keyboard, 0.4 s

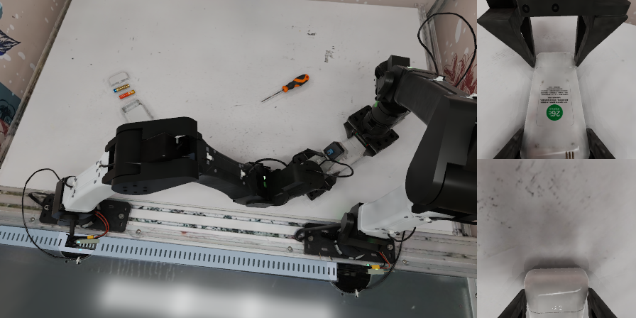R 301 697 325, -1 100 -2, 54 -1 -84, 54. L 220 706 271, 75 44 49, 54 1 -84, 54. Camera 719, 0 93 38, 100 0 0

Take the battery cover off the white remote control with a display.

R> d41 r3 w25 k1 x6 L> x10
